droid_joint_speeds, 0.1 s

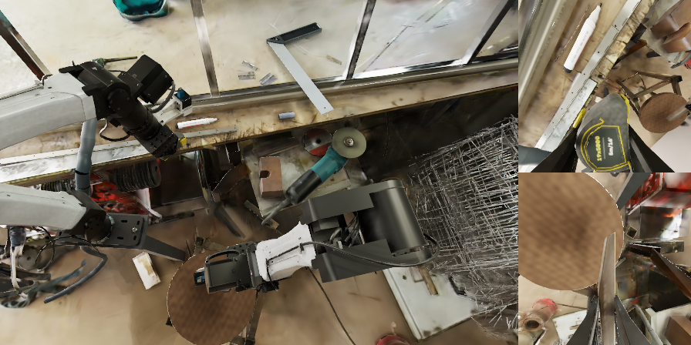R joints 105 109 41 -6 10 -4, -57 -9 55, 9 29 -95, 95 27 17, 21. L joints -35 78 53 -57 1 7, 203 179 213, 11 -9 -99, -66 -75 -1, 55. Camera -101 -67 823, 37 2 -93, 6 -100 0

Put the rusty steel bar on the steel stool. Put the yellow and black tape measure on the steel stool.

[0.11, 0.35, 0.24, 0.08, -0.01, 0.13, 1.00, -0.26, -0.15, -0.16, 0.01, -0.02, -0.01, 0.85]
